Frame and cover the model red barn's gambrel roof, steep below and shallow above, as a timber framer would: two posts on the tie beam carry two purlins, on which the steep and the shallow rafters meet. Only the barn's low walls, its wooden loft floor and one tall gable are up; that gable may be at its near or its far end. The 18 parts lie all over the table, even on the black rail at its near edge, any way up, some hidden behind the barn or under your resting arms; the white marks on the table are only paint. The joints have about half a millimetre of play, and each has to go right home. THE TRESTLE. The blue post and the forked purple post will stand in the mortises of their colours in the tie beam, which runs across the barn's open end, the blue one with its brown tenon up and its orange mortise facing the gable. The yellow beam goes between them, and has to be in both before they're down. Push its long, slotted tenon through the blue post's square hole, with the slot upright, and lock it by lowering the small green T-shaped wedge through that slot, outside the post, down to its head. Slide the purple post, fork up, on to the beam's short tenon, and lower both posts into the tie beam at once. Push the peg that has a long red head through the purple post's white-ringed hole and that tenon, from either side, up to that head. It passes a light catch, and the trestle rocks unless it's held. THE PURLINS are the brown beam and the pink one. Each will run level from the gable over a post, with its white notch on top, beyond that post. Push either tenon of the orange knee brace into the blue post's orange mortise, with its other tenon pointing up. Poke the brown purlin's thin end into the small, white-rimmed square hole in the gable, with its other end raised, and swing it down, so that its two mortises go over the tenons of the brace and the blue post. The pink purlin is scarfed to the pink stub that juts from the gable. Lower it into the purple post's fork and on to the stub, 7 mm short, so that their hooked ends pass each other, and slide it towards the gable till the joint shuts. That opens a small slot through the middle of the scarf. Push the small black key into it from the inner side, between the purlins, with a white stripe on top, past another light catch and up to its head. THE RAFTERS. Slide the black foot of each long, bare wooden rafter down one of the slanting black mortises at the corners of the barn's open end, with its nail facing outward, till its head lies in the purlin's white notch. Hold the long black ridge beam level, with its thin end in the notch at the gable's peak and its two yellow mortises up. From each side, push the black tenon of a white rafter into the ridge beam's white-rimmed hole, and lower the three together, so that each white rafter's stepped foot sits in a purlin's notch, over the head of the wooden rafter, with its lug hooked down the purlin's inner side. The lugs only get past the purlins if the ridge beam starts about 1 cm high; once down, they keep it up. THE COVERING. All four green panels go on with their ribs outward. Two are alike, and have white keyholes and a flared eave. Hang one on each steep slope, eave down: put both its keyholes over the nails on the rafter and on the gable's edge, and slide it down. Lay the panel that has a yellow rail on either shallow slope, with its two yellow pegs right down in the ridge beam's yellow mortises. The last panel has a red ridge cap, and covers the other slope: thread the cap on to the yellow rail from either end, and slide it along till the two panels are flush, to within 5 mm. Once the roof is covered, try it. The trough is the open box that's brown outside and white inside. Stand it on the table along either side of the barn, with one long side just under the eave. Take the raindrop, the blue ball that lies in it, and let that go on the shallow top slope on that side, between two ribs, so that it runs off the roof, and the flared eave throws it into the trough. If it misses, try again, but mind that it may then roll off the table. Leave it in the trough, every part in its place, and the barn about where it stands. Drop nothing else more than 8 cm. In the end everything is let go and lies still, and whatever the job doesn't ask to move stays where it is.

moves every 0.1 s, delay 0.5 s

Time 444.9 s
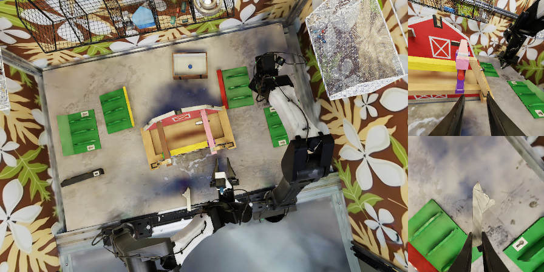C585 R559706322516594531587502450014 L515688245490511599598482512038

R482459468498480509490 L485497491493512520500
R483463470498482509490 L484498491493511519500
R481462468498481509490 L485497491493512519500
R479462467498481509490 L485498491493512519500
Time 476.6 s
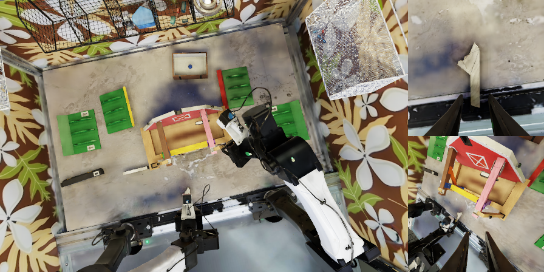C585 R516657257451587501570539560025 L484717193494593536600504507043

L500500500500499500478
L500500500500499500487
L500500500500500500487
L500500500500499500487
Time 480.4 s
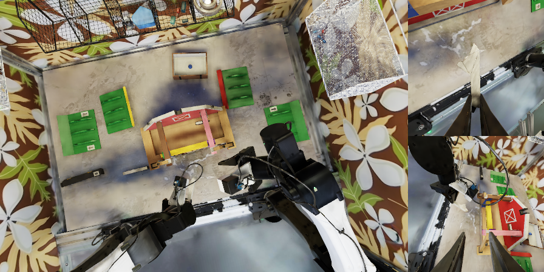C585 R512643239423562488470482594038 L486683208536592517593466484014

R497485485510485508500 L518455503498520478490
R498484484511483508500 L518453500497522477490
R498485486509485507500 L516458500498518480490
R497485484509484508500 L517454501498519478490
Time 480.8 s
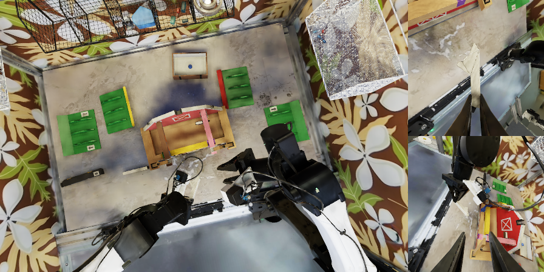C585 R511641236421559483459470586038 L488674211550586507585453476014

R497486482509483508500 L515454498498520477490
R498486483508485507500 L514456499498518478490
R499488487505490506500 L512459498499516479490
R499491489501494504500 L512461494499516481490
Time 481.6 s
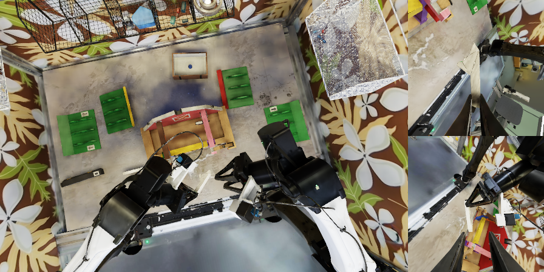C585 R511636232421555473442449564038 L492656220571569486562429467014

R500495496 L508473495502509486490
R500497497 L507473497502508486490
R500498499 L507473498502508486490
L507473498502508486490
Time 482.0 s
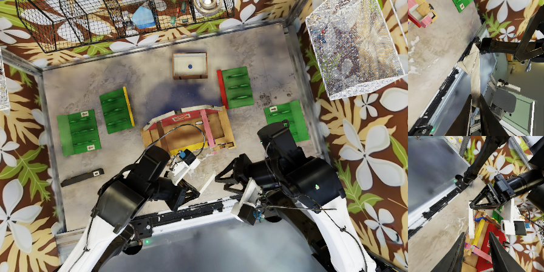C585 R510636231421554471441447561038 L494650221575562477553423465014

L507475497502507487490
L506478495503506488490
L506480494503505489490
L506481495503505489490
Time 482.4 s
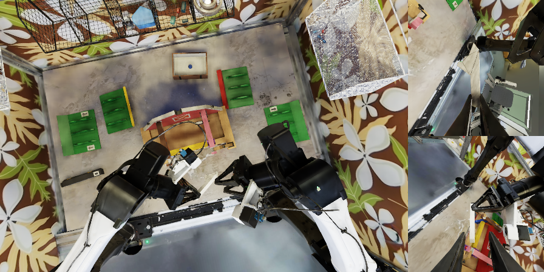C585 R510634230421552469441447561038 L495647221577558473548420464014

L506481496504504489490
L506481496504504489490
L505483497504504491490
L504485498504503492490
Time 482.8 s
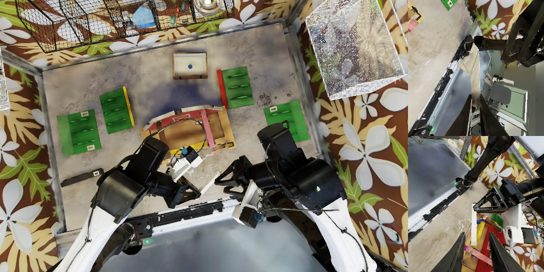C585 R510634229421552469441447561038 L495646222578556470545418464014

L502489499503502495490
L501495499501501497490
L500497499
L499498499
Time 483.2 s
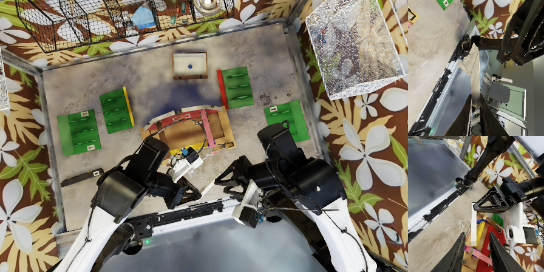C585 R510634229421552469441447561038 L496644221579553469541417463014

hold
hold
hold
hold
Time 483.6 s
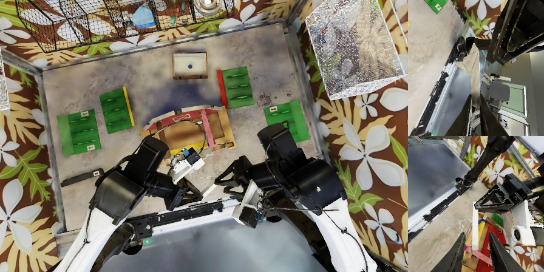C585 R510634229421552469441447561038 L497641221581549468535415460014

hold
hold
R496504498
R491506496
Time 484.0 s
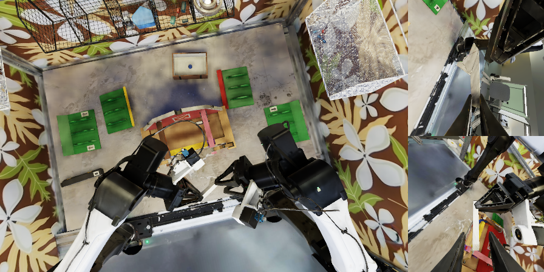C585 R510634229421552469441447561038 L497641221582548468535415460014

R487510494500499500500
R487514496
R490514502
R491514504499502498500
R491513504
R491513502
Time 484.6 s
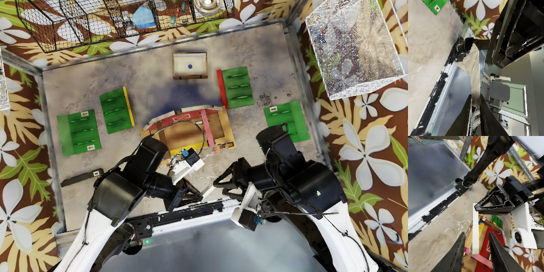C585 R509634228420551469441446560038 L496640221582548469535415460014

R491513502
R491512502
R492512502501502498500
R494511503501502498500
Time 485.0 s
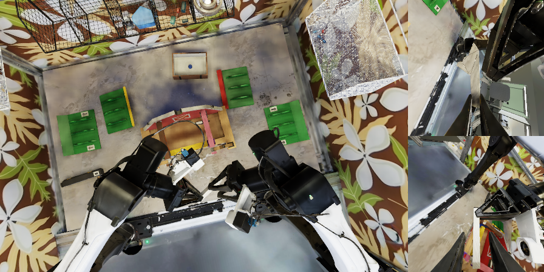C585 R506635226420550467441446560038 L496640221582548469535415460014

R497510504501502498500
R498509505
R499509504
R499509503
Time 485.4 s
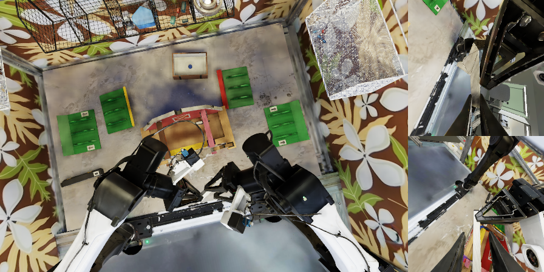C585 R504637225420550467441447560038 L496640221582548469535415460014

R499509503
R499507503
R499504502
R500502501
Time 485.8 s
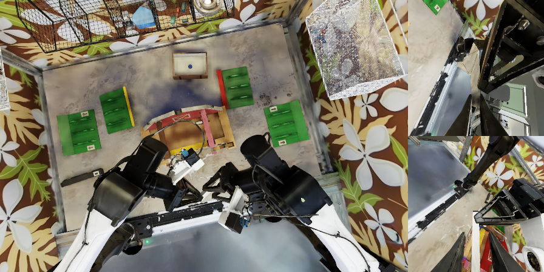C585 R503637225420550467441446561038 L496641221582548468535415460014

hold
hold
hold
hold
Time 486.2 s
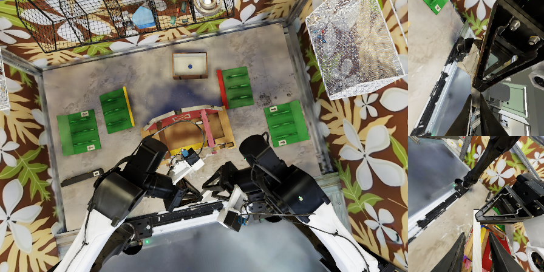C585 R503639226420552468441447561038 L496641221582549469535415460014

R500501500500500500462
R500501500499500500462
R500500500500500500485
R500500500500500500490
R500500500500500500490
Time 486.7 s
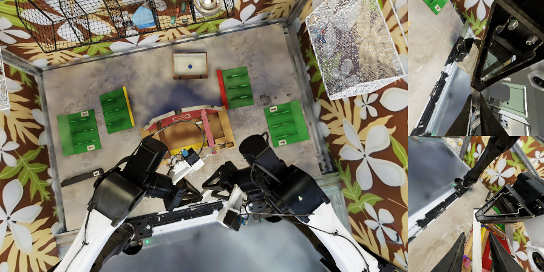C585 R502639226421552469441447561038 L496641221582549469535415460014

R500500500500500500490
hold
hold
hold
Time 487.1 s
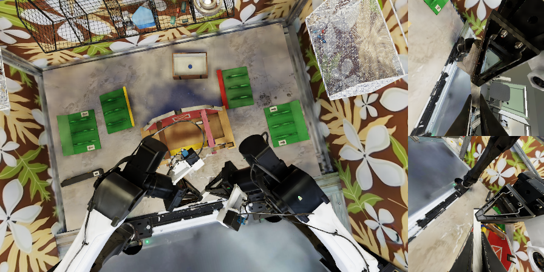C585 R502640226421552469441447561011 L496641221581549469535416460014

hold
L500500500500500500514
L500500500500500500513
L500500500500500500511
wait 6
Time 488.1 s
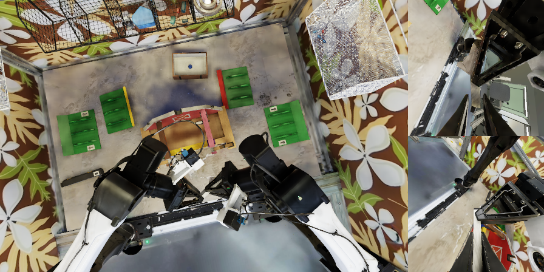C585 R502640226421552469441447561011 L496641221581549469535415460025

hold
L496498502
L492495503
L488493505
L488489505
L488489505
L488491505
L484499507502502502500
L480505509506502504500
R506509503498504498490 L473514510512502508532
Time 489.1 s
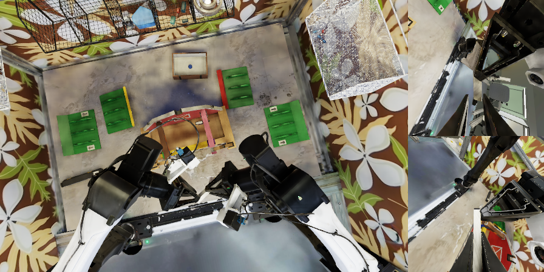C585 R502640226421552469441447561011 L493640222582550470537416461025

R512519507496507496490 L468523512517502512532
R512518507496507497490 L474520509515503511517
R516521510496510496490 L473521506515504511500
R518525510495512496490 L471520506515504512500
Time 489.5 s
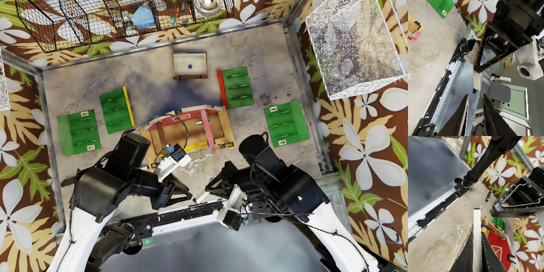C585 R502640226421552469441447561011 L488637224582551472538417459025

R520528511495513495490 L469521506515504513500
R521530512494514495490 L466521506515504514500
R521530513494514494490 L464522505515505515500
R522532514494514494490 L463523505514505515500
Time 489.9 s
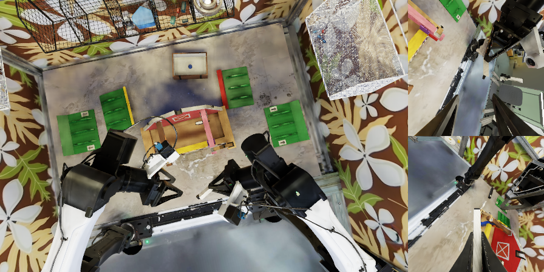C585 R505645227421554470442452566011 L480642228577560479545425451057

R522533513494514494490 L462524506514506516500
R523534513494514494490 L461524506513507516500
R522534512495513494490 L461524506513508516500
R522533513495513493490 L459524506512508517500
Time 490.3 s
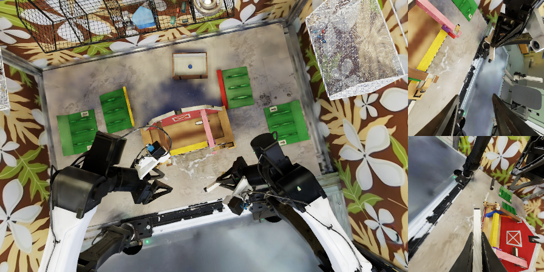C585 R511655230421557477449461576011 L471647230569571486552438441057

R523534513495513493490 L458525506512509518500
R523534513495513493490 L458524507511509518500
R524535513495513493490 L457525507510509518500
R523536513495513493490 L456525507509510518500
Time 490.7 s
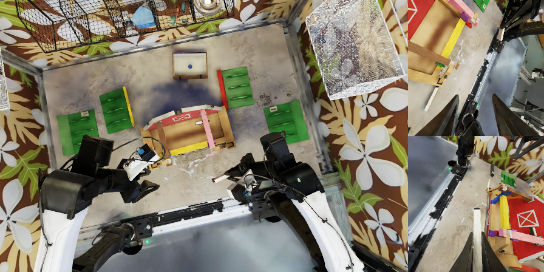C585 R519667234422561484460472587011 L460654230558581492558452434057

R523536513494513493490 L456526506508510519500
R524536513494513493490 L456525505507511519500
R524536513494513493490 L456525505506511519500
R524536513494513492490 L455525506506511519500
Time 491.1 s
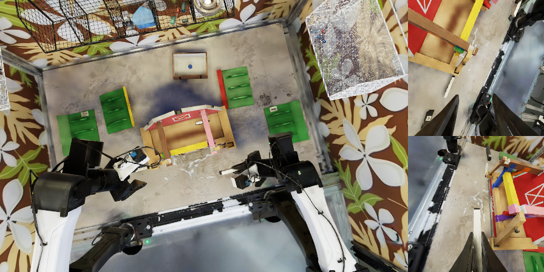C585 R526679238425566491472481594011 L448661231545589497561467428057

R523536513495512492490 L455526505504511520500
R522535513495512493490 L455526505503512520500
R522534512495512493490 L455525505503512520500
R516529509497508495490 L455525504501512520500
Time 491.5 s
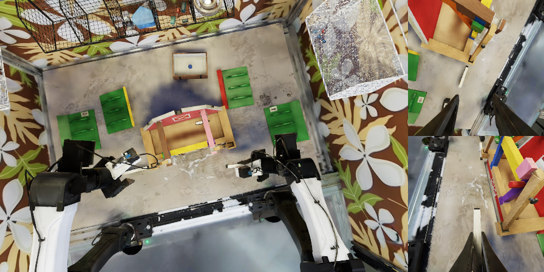C585 R533690241429570496485491599011 L435669232530595500560481423057

R509523507499505497490 L455526503500512520500
R504519505500502498490 L456524503499511519500
R503515504 L456526502497511520500
R502512503 L455527502496512520500
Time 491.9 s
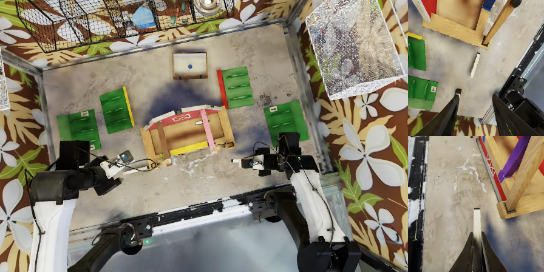C585 R539702245434575500498498600011 L423677232514599500556492418057

R502510502 L459526501494511519500
R502506500 L460526500493511518500
R502504499 L463523500492510517500
R501502499 L466521498492509516500
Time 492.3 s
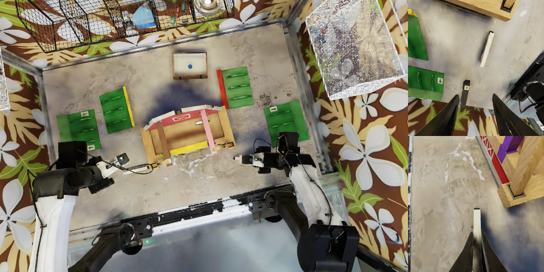C585 R542709246436577502502500600011 L411685232497600499550501413057

R501501498 L471517498493508514500
R501501497 L477516498494507511500
R501501497 L481514499495505508500
R501501497 L485514499495504506500
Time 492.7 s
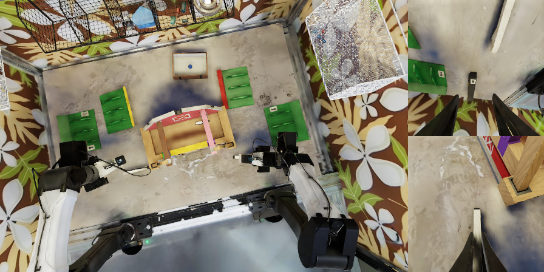C585 R542712247437577503502498600011 L400693231481598495542504409057

R501501497 L487513498495503505500
R501501497 L489512497495503505500
R501500498 L490512497495503505500
L490512497495503504500
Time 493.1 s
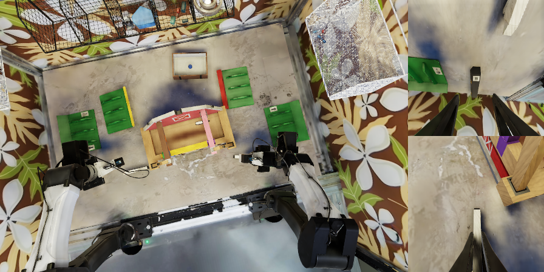C585 R542712248437578504502497600011 L393698230471595492537504407057

L491511497495502504500
L492509497495502503500
L494506497496502503500
L495505496496502503500
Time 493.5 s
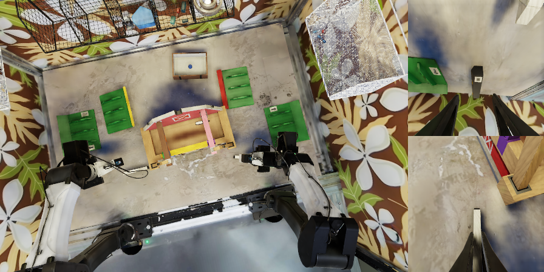C585 R542712247437578503503499600011 L391701230468594492535504406057

L496504496496501502500
L496504496496501502500
L496503496496501502500
L497503497496501502500
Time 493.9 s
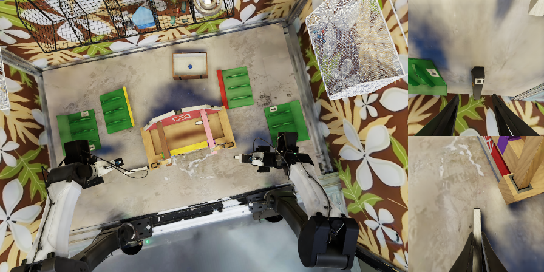C585 R542712247437578502503500600011 L389703230466594491534503406057

L498502497497501501500
L499501498
hold
hold
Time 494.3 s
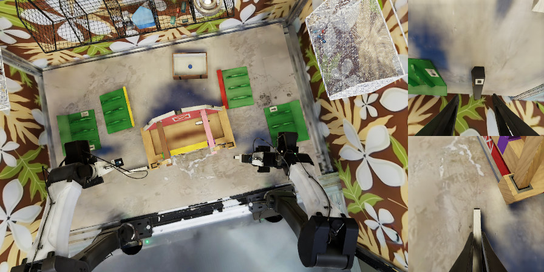C585 R542712247437578502503500600011 L389703230465593491533503406057

hold
R500500500500500500524
R500500500500500500524
R500500500500500500519
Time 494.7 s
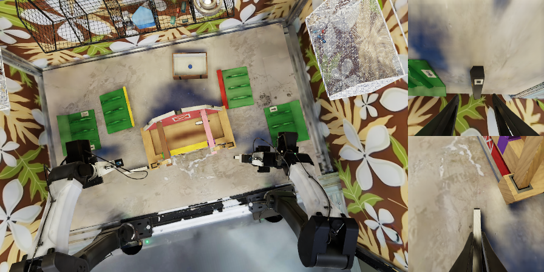C585 R542712247437578502503500600011 L388704229464593489532501405057

hold
R500500502
R500500502
R500500502
R500500502
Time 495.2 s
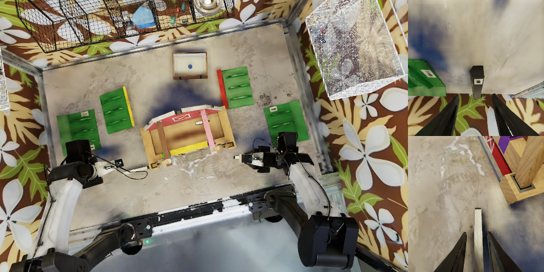C585 R542713246437578501503501600033 L388704229464592489532501405057

R500500502
R500500502
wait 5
L498508499
L495517498
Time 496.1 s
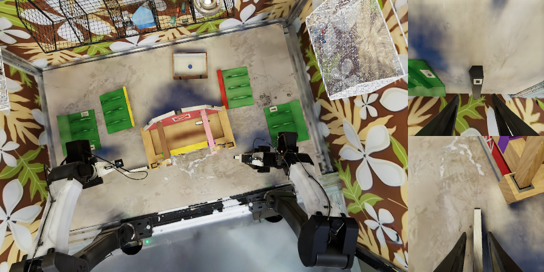C585 R542713247437578502503500600034 L388704229464592488532500405057

L496517498
L495518500
L495516503
L494517503
L496513502
L496511503
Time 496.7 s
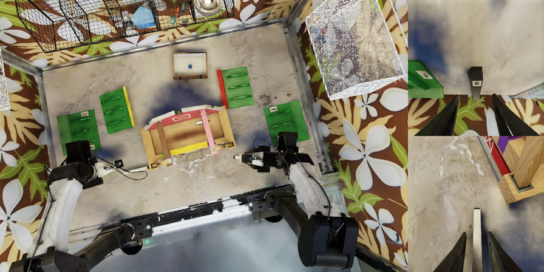C585 R542713247437578502503500600034 L387706228464592487533499406057

L496509504
L496510502
L496511502
L496511501
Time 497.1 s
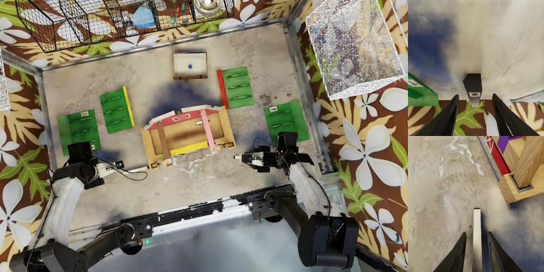C585 R542713247437578502503500600034 L386711227465593486533499406057

L497510502
L498507502
L499504503
L499503502
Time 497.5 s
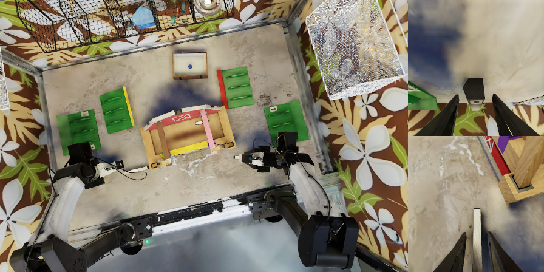C585 R542713247437578502503500600034 L385714227464593487533499406057

L499503501
L499503500
L500502500
hold
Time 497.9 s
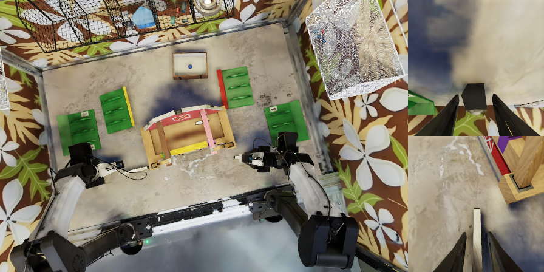C585 R542713247437578502503500600034 L384716227464593487533500405057

hold
hold
hold
hold
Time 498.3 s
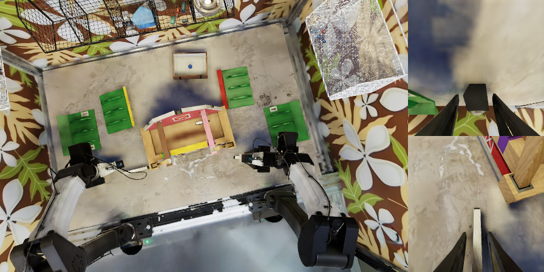C585 R542713247437578502503500600034 L384716227464593488532500405057

L500500500499500501460
L500500500499500501460
L500500500500500501461
L500499500500499501473
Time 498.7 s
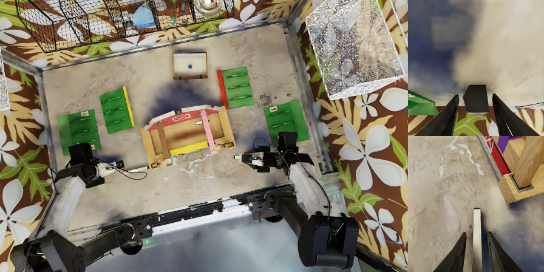C585 R542713247437578502503500600034 L384716227464593488532501405057

L500499500500499501473
L499499500500499500473
hold
hold
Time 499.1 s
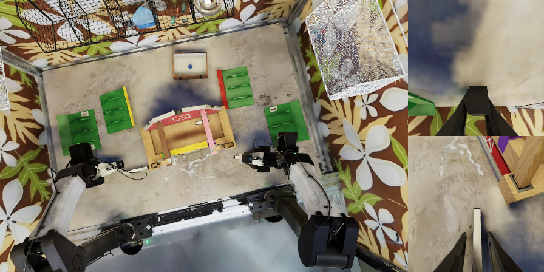C585 R542713247437578502503500600034 L384717227464592488532500405027

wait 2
L500493500
L500486500
L500478501
L500470504
R502495500500500500520 L508467507505503500490
R505490500500500500520 L516466508508505499490
R508485500501500500511 L526466509510507497490
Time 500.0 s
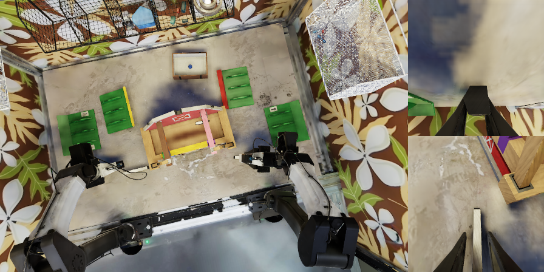C585 R542713247437578502503500600034 L384717227464592487533499406028

R509481501 L532465511512508495490
R507482501 L528471510511506494490
R506483499 L530470511512506494490
R507483498 L531469512512507493490
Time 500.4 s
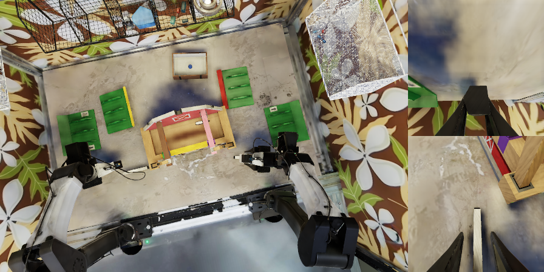C585 R543713247437578502504501600048 L385710227464592487532499405028

R508481499 L536465514514509493490
R505478499500499500500 L537462515515509493490
R501476498499500499500 L538462514516509492490
R499474497 L538463513515508492490
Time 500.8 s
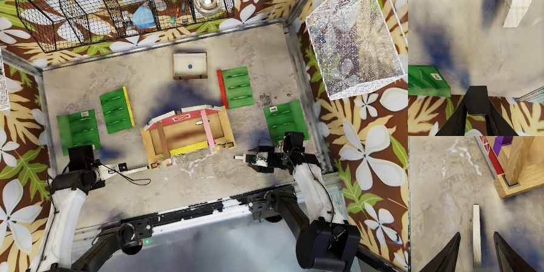C585 R545709247437578503505500600054 L393702229466594498524507403028

R488461496497504499500 L545459513517510491490
R478450495494507499500 L551454514519512490490
R470440494492510498500 L556451513522513488490
R469438493489514498500 L556451512523513487490
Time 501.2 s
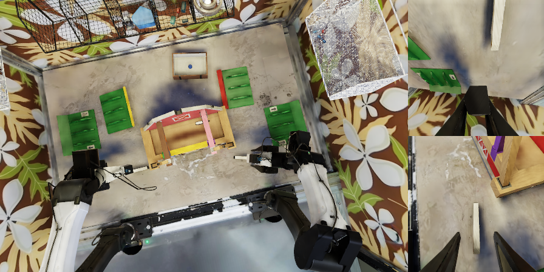C585 R547704247437577503505500600054 L403693232470595511515516402028

R473447493487516498500 L551457509521512488490
R477455494487517498500 L545462508519510489490
R481462496488517497500 L540465508518509489490
R480462498490517497500 L539465509519508489490
